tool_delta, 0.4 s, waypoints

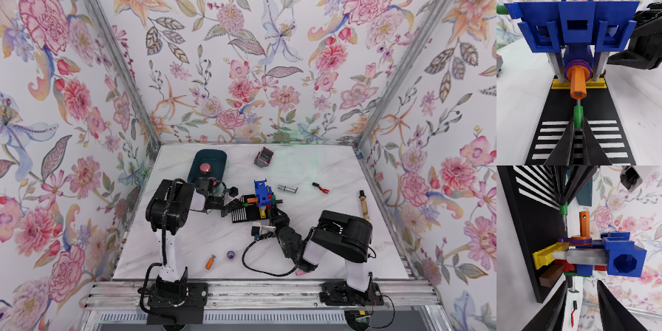R 111 809 413, -27 18 94, 1 -98 20, 40. L -22 849 463, 92 38 12, 12 1 -99, 12. Camera 882, 1 77 63, 100 -1 0

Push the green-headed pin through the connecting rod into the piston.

R500500500500500500501 L493500505500498498488
